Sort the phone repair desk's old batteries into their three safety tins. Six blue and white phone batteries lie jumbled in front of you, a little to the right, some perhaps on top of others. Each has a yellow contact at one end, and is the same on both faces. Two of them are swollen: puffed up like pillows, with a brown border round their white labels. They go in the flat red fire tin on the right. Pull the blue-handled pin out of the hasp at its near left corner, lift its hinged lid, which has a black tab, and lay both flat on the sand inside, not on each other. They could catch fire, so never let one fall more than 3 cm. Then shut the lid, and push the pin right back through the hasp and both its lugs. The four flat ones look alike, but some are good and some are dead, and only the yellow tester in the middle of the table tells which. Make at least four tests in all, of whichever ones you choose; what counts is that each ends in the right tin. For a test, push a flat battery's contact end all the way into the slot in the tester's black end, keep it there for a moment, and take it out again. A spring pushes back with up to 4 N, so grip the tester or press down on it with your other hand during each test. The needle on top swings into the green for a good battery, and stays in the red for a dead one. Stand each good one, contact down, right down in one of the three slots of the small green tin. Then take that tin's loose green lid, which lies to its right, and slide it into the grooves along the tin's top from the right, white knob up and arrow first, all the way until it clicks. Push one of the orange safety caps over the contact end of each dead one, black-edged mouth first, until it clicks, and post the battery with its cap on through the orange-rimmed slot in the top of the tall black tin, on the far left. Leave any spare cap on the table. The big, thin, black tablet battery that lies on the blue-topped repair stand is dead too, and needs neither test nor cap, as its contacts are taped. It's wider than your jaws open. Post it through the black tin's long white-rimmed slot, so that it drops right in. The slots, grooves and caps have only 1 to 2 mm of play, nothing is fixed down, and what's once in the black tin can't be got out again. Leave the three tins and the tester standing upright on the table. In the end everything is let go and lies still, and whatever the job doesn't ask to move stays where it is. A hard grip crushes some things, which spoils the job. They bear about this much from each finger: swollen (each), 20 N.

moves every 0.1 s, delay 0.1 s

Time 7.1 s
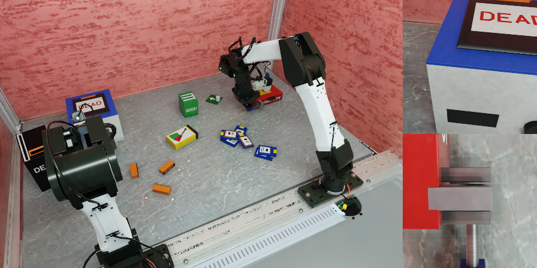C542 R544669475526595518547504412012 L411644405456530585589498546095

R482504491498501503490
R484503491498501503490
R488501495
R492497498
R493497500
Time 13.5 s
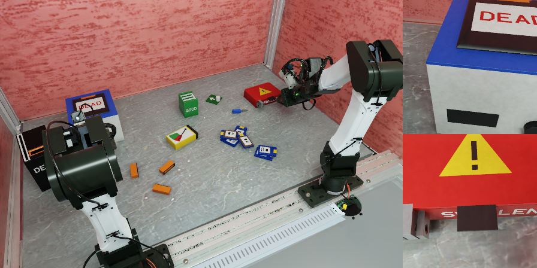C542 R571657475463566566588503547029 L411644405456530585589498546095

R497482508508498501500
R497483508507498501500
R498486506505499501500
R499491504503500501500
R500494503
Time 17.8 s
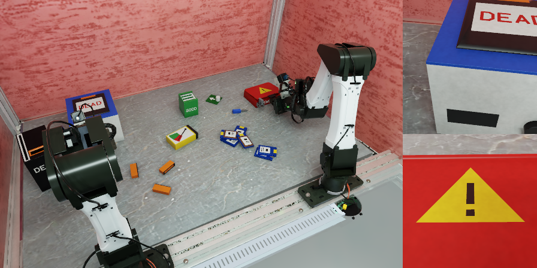C542 R566666487456541580588500548012 L411644405456530585589498546095

hold
R500495502501500500500
R500489503502500500500
R499477506504500499500
R498466509505500499500
R493450517505499499500
R489441523505498499500
R488454521497499497500
R490475514487500495500
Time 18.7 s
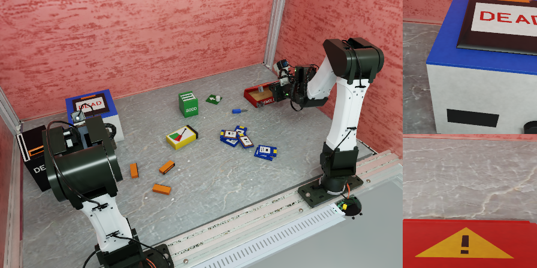C542 R563648496455533583587496549012 L411644405456530585589498546095

R492495507478501493500
R494503504474502492500
R493505505474502491500
R492505507476502491500
R490509511479501492500
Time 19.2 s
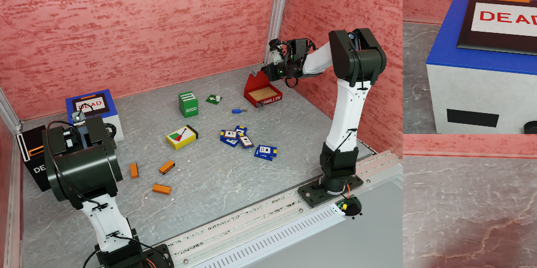C542 R558638506459549577588499548012 L411644405456530585589498546095

R490517513481501493500
R494522507484500495500
R496519502487500496500
R500516496490500497500
R501512494493500497500
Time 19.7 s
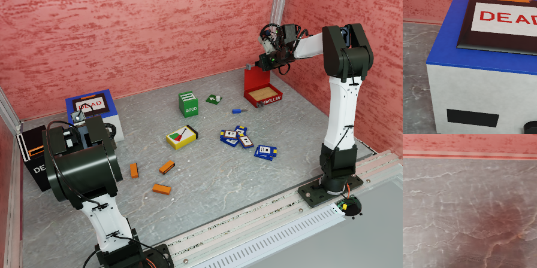C542 R554639513461559571588500548012 L411644405456530585589498546095

R501511493494500498500
R501511493494499498500
R501510493494499498500
R501510493495499498500
R500508495496499499500
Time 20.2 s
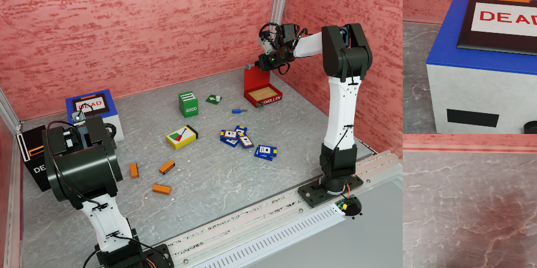C542 R554641512462561569588501548012 L411644405456530585589498546095

R500506496
R500504498
hold
hold
hold
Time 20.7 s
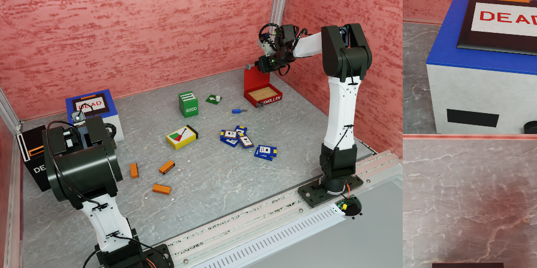C542 R555643511462563568588501548012 L411644405456530585589498546095

hold
hold
hold
hold
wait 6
R506498492500501500540
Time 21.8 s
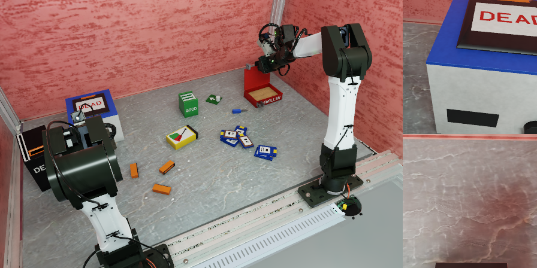C542 R554643511462563567588501548012 L411644405456530585589498546095

R512496483500502500540
R517493466500502500528
R520485451500501500506
R490465453502498503500
R457452460502494505500
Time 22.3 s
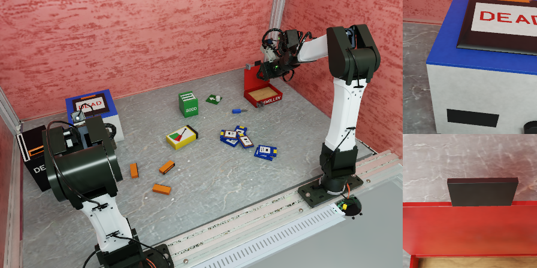C542 R558642499463565566588502548057 L411644405456530585589498546095

R441466449490499505500
R439486432475506505500
R461496417467517501500
R481497410464524497500
R500494402466529491500
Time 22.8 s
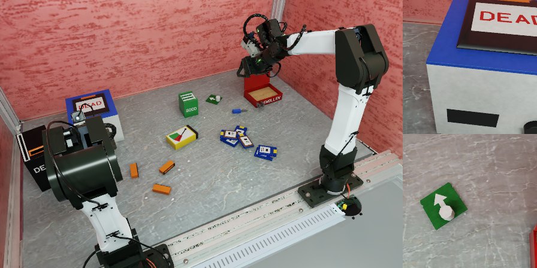C542 R530632473459577548587519545057 L411644405456530585589498546095

R513490399468531486500
R529485397474532481500
R542480398479532477500
R544473408487526479500
R541465419494520482500
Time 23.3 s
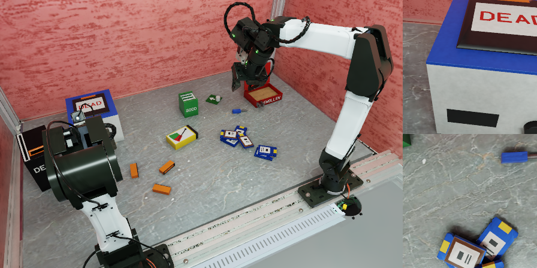C542 R529626440481593533597513520057 L411644405456530585589498546095

R534467440499513487500
R529471455502508491500
R528483475503507492500
R526491488503506493500
R523494496503506494500
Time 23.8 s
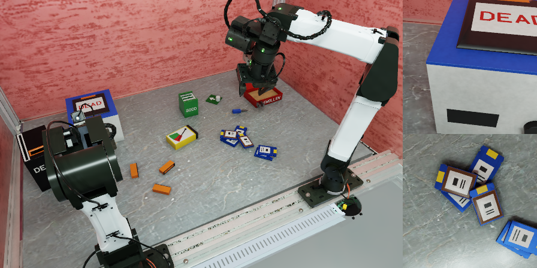C542 R532617423489594532599507515057 L411644405456530585589498546095

R520495499503505495500
R518494499503504496500
R517494499503503496500
R514495499502502497500
R510496499
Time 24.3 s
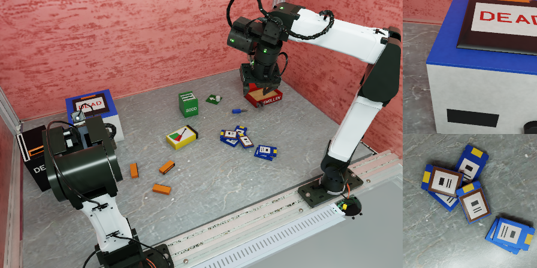C542 R536616423493594534599504511057 L411644405456530585589498546095

R505499499
hold
hold
hold
R498501500
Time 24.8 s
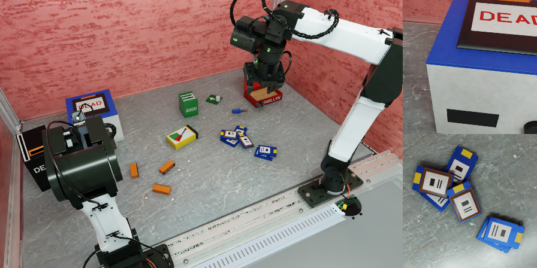C542 R537615423494594535599503510057 L411644405456530585589498546095

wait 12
R476509511509490515500
R454516522518481529500
R466538517522476531500
R481545511524475531500
R501554502523479524500
R511558497520482519500
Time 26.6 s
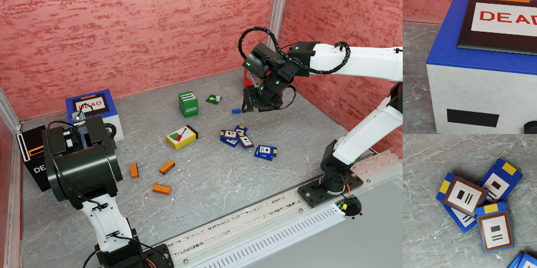C542 R536638422465583544592521534057 L411644405456530585589498546095

R510548496516487514500
R510538497512491510500
R499514502509494509500
R494499505507496508500
R491492507505498507500
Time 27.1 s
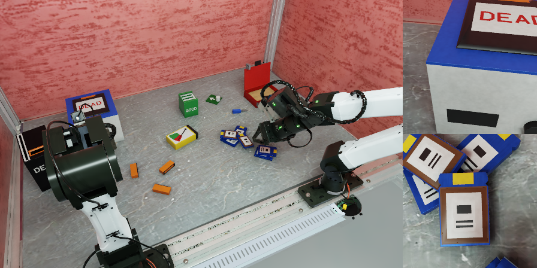C542 R542655419453575547585523547057 L411644405456530585589498546095

R494493505503498505500
R497496504502499503500
R498497503502499503500
R498498502
hold
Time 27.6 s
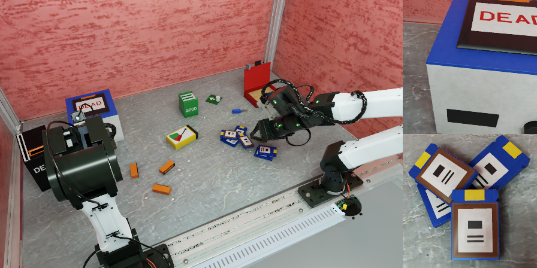C542 R540654420450572549584525548057 L411644405456530585589498546095

hold
hold
hold
hold
R498503504500501499511
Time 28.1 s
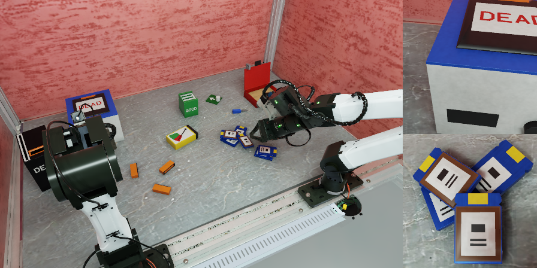C542 R540654420450571549583526549057 L411644404456530585589498546095

R494505508500501500511
R487510517500501500506
R481512525
R476512528501499502500
R472507530503499505500
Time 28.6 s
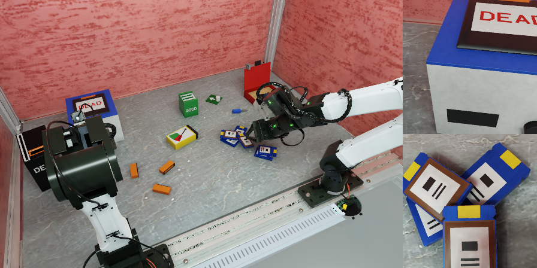C542 R539662425455576547586523546067 L411644404456530585589498546095

R473498524505498508500
R476496519506498508500
R482497513505498507500
R487502509504499505500
R492508505502500503500
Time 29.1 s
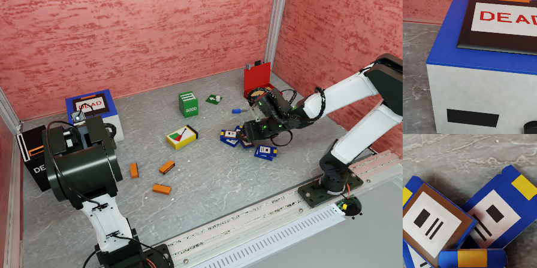C542 R532665431450571549584526548067 L411644404456530585589498546095

R495512503
R496509502
R496505502
R497502502
R498502501
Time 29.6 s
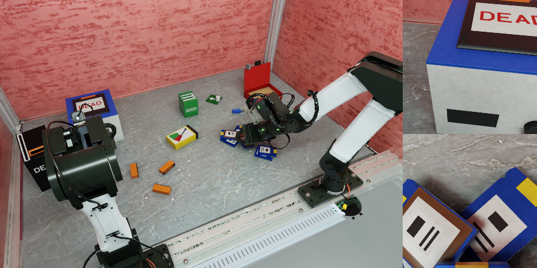C542 R531667432449570550583527548067 L411644404456530585589498546095

R499503500
R500504499
R500504499
R500503499
hold
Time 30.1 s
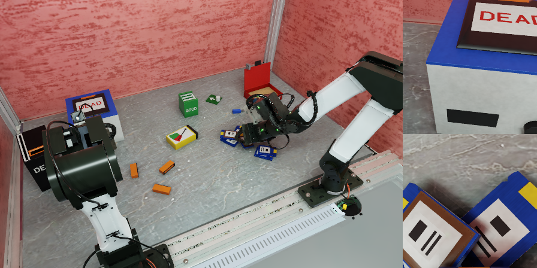C542 R531668432449570550583527548067 L411644404456530585589498546095

hold
hold
R500500500500500500495
R500500500500500500495
R500500500500500500495
R500500500500500500495
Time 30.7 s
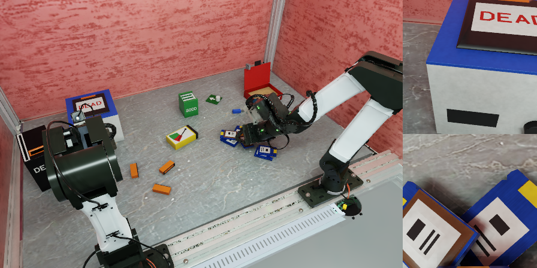C542 R531668432449570550583527548061 L411644404456530585589498546095

R500500500500500500495
R500500500500500500495
R500500500500500500495
R500500500500500500495
R500500500500500500495
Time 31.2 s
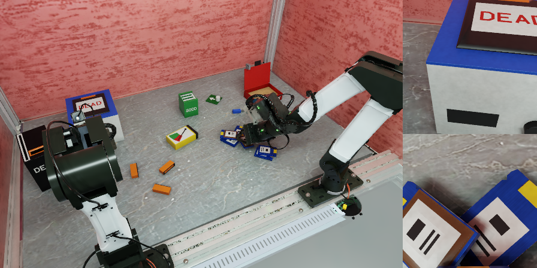C542 R531668432449570550583527548053 L411644404456530585589498546095

R500500500500500500495
R500500500500500500495
R500500500500500500495
R500500500500500500495
R500500500500500500495
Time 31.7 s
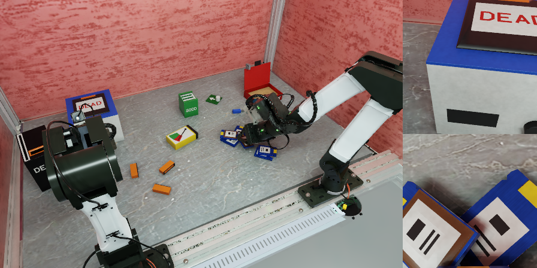C542 R531668432449570550583527548044 L411644404456530585589498546095

R500500500500500500495
hold
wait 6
R497492502501500501500
R495484504502500503500
R493472506504500504500
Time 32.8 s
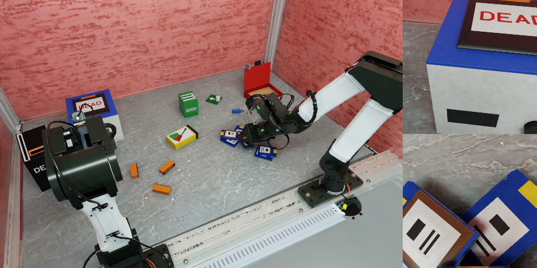C542 R531668432449570550583527548042 L411644404456530585589498546095

R491459508505500506500
R493454520504502504500
R499458529502505500500
R512472547499505491500
R521483558497502485500
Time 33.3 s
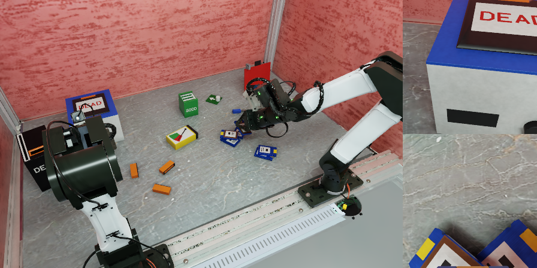C542 R530653441449566556585528545042 L411644404456530585589498546095

R529493563495497480500
R532496559495491479500
R535495553495487481500
R538495550494485484500
R542496547494485486500
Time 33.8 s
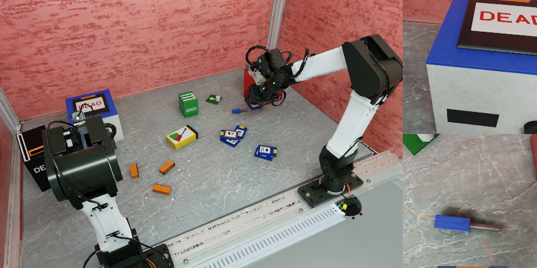C542 R545651470466578553590511542042 L411644404456530585589498546095

R545497545494485488500
R548496542495489491500
R550494542497493494500
R541494533498495497500
R531494526499497498500
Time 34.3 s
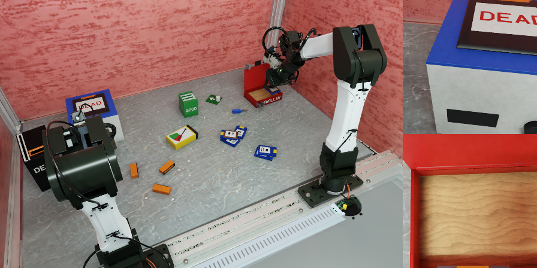C542 R567650492473583549589502545042 L411644404456530585589498546095

R513495512499496499500
R502496503499496500500
R496496499499495501500
R495495499499496501500
R496495500499497501500
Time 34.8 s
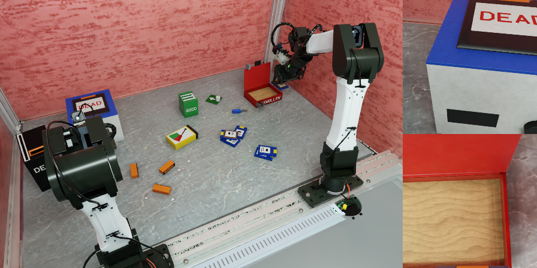C542 R571650494474584548589502545042 L411644404456530585589498546095

R496495500500497501500
R497496501
R498498500
R498499500
hold
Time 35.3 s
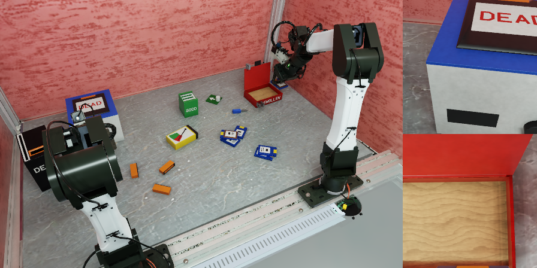C542 R571649494472583548588502547042 L411644404456530585589498546095

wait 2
R497504504
R494508508
R490515515500499500500
R485520521
R484521524
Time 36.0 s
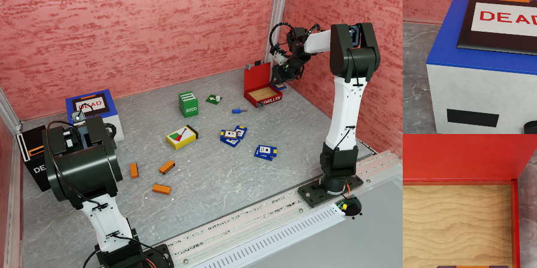C542 R569654497472585545587503548042 L411644404456530585589498546095

R485520524503500501500
R491516517504501501500
R495512512504502501500
R498509508504502501500
R498513504503502501500
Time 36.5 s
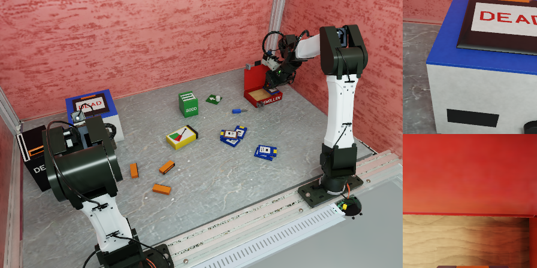C542 R565660503470584546586503550042 L411644404456530585589498546095

R499518501
R499522498
R499519498
R499515498
R499510498
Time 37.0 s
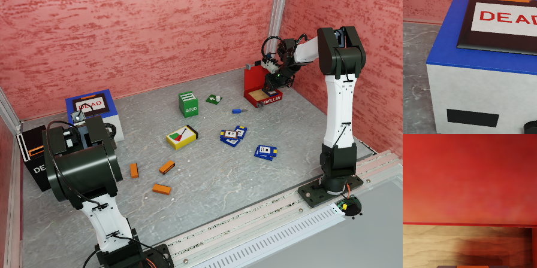C542 R565665504470583547587502550042 L411644404456530585589498546095

R499508498
R499507497
R499508497
R499508497
R499508497
